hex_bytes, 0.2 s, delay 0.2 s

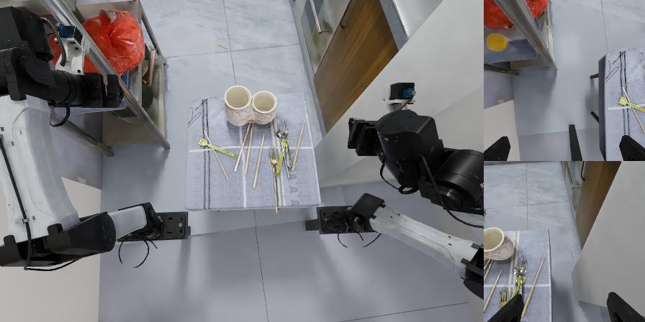R 292 509 250, 2 62 79, 100 -2 -1, 75. L -322 494 313, -3 89 46, 100 2 2, 95. Camera 804, 1 96 30, 100 -1 0

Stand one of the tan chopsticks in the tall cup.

793712AC679A5478C9972800800800800800800000
